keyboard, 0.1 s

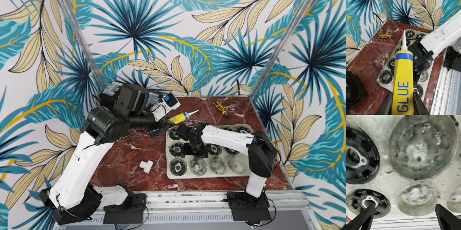R 123 784 329, 3 100 -3, 100 -3 -2, 91. L -2 444 320, 71 59 39, 44 7 -90, 28. Camera 862, 1 79 62, 100 -2 0

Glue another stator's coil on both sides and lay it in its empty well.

R> d28 w15 L> x3
